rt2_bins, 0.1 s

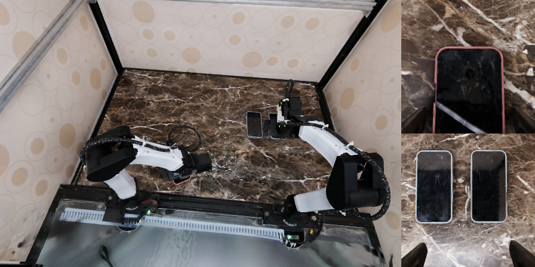R 333 -257 102, 48 0 -88, 1 -100 1, 94. L 159 155 18, 42 26 -87, 51 -86 -2, 94. Camera -194 33 858, 53 4 -84, 9 -100 2

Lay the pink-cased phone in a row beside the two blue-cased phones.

0 128 128 128 128 128 128 0 128 128 128 128 128 128 11
